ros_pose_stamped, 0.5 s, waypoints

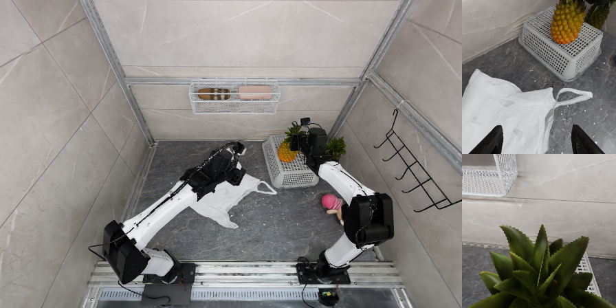R 526 -241 273, 94 12 -33, 12 -99 0, 28. L 327 35 286, 64 -50 -58, -62 -79 -1, 62. Camera -120 68 897, 65 0 -76, 0 -100 1
right_pose: {position: {x: 0.5263, y: -0.2411, z: 0.2734}, orientation: {x: -0.814, y: -0.051, z: -0.578, w: 0.035}}
right_gripper: {position: 0.0283}
left_pose: {position: {x: 0.3272, y: 0.0350, z: 0.2859}, orientation: {x: 0.838, y: -0.293, z: 0.435, w: 0.146}}
left_gripper: {position: 0.0618}

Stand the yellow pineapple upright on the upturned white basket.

right_pose: {position: {x: 0.5256, y: -0.2420, z: 0.2723}, orientation: {x: -0.815, y: -0.050, z: -0.577, w: 0.035}}
right_gripper: {position: 0.0700}
left_pose: {position: {x: 0.3271, y: 0.0351, z: 0.2858}, orientation: {x: 0.839, y: -0.294, z: 0.434, w: 0.146}}
left_gripper: {position: 0.0619}
